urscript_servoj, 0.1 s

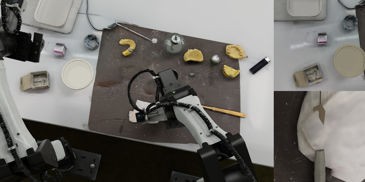R joints 35 94 49 -46 0 -79, 210 -76 13, 0 0 -100, 92 39 0, 7. L joints 34 81 102 -87 16 31, 261 339 310, 47 -1 -88, -2 -100 0, 94. Camera 4 -10 1101, 23 5 -97, 22 -98 0
servoj([0.6063, 1.6412, 0.8633, -0.7987, 0.0014, -1.3725]) # right
rq_move(236) # right
servoj([0.5880, 1.4164, 1.7864, -1.5201, 0.2712, 0.5451]) # left
rq_move(0) # left

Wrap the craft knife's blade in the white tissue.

servoj([0.6091, 1.6414, 0.8634, -0.8079, 0.0038, -1.3782]) # right
rq_move(250) # right
